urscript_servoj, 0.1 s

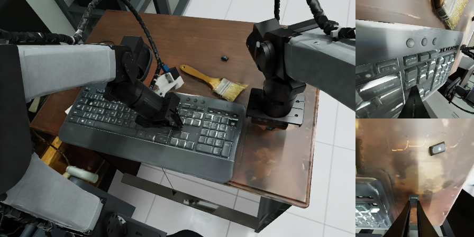R joints 33 118 87 -59 0 30, 320 -20 28, -1 0 -100, 6 -100 0, 15. L joints 7 96 50 -45 32 4, 266 174 26, 5 -52 -85, 5 -85 52, 0. Camera 49 -1 547, 39 31 -87, 35 -92 -17
servoj([0.5780, 2.0604, 1.5109, -1.0265, -0.0071, 0.5179]) # right
rq_move(215) # right
servoj([0.1220, 1.6687, 0.8708, -0.7862, 0.5498, 0.0618]) # left
rq_move(255) # left

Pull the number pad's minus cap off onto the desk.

servoj([0.5631, 2.0741, 1.4931, -0.9998, 0.0053, 0.4994]) # right
rq_move(255) # right
servoj([0.1172, 1.6980, 0.8461, -0.7571, 0.5289, 0.0555]) # left
